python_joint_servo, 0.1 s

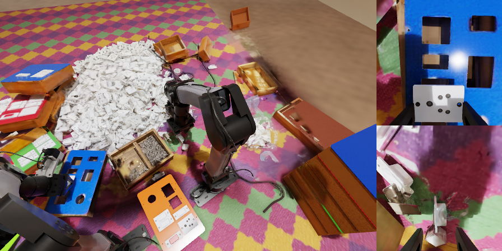R joints -5 89 57 -58 -4 -5, 254 -199 53, -1 8 -100, 0 -100 -8, 43. L joints 23 87 59 -50 18 55, 290 270 82, 28 -20 -94, -55 -83 1, 57. Camera -108 3 707, 47 -32 -82, -55 -83 0
right.servo_j([-0.084, 1.560, 1.000, -1.015, -0.070, -0.080])
right.gripper.move(0.043)
left.servo_j([0.403, 1.518, 1.033, -0.881, 0.315, 0.959])
left.gripper.move(0.057)

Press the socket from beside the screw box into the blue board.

right.servo_j([-0.083, 1.586, 0.965, -0.958, -0.068, -0.085])
left.servo_j([0.401, 1.518, 0.995, -0.816, 0.325, 0.964])
left.gripper.move(0.042)
